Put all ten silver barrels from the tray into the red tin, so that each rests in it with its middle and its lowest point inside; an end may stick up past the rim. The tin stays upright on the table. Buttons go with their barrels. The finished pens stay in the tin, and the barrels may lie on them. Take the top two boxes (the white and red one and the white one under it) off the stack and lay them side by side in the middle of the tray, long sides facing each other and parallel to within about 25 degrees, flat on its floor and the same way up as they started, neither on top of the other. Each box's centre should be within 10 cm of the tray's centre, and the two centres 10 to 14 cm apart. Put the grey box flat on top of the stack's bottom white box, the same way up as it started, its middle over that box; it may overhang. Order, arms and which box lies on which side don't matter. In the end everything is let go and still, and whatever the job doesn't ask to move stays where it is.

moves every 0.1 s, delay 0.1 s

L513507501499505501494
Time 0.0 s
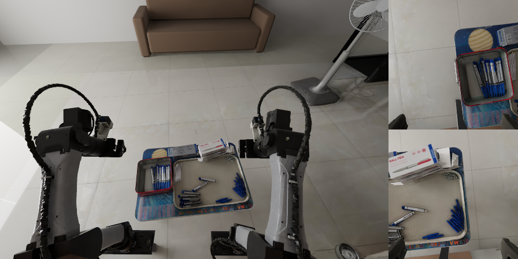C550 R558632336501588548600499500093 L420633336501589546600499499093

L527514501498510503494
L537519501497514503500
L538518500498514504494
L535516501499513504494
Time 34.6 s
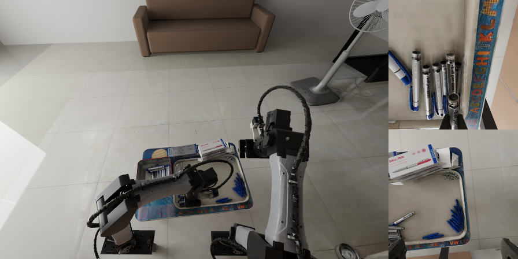C550 R558632336501588548600499500093 L498694305497600499509499400008

L502490502
L502494501
L501498501
hold
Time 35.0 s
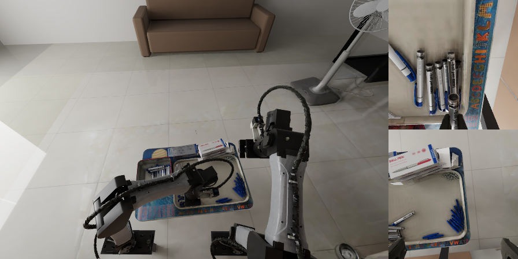C550 R558632336501588548600499500093 L499691306499600500508500400008

hold
L488498509500499500500
L477495518
L467492526499498500500
L472495519
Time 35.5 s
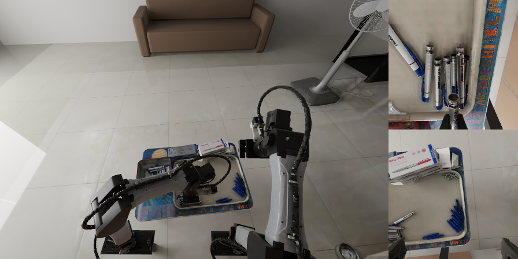C550 R558632336501588548600499500093 L495689312501600501511501401008

L470499515
L469500516498502502500
L464499519498501501500
L469500515
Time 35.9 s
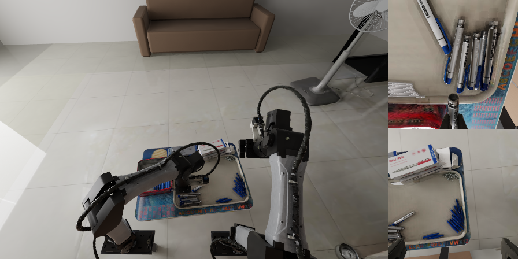C550 R558632336501588548600499500093 L486687320500600502513501401008

L470502514
L469505514498502502500
L465506519498502502500
L471506515
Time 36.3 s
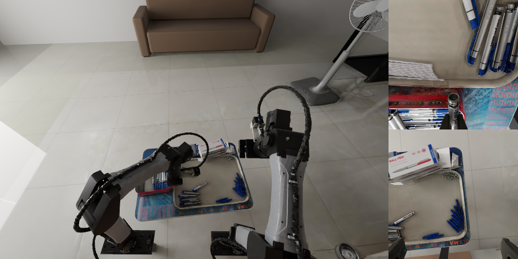C550 R558632336501588548600499500093 L477686327500600502514502401008

L472506515498502501500
L471506517498502501500
L468506522
L474505518
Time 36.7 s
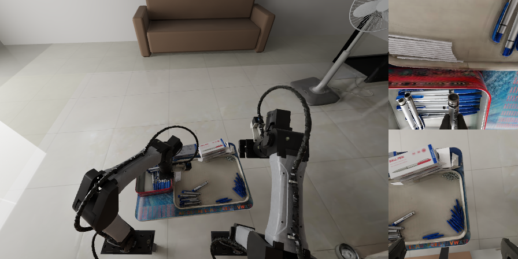C550 R558632336501588548600499500093 L467686334500600502516502401008

L477508519497501501500
L478512518497501501500
L478513518497501500500
L482519514497501500500
